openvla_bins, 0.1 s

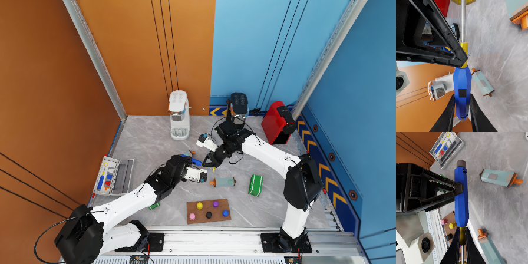R 31 147 809, -68 56 47, 38 -28 88, 10. L -40 134 823, 36 -28 89, -21 91 37, 25. Camera 877, 0 -64 -76

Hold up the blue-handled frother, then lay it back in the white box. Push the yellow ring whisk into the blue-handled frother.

128 128 128 128 128 128 0 126 128 128 128 126 127 0
